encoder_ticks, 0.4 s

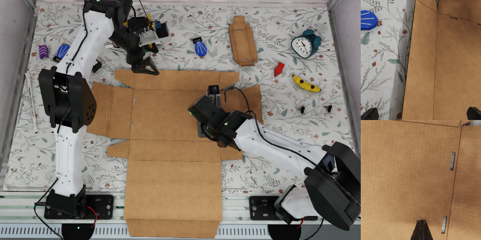R joints 47 92 52 -31 15 40, 261 -91 43, 42 5 -91, 8 -100 -1, 0. L joints -14 140 131 -80 41 67, 439 85 114, -12 -64 -76, -98 -6 21, 87. Camera -6 11 867, 31 -1 -95, 1 -100 1
2579,3098,2644,1696,2219,2500,0,1892,3645,3543,1141,2511,2813,87

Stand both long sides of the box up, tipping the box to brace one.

2580,3099,2644,1694,2224,2501,0,1882,3693,3591,1079,2550,2847,86
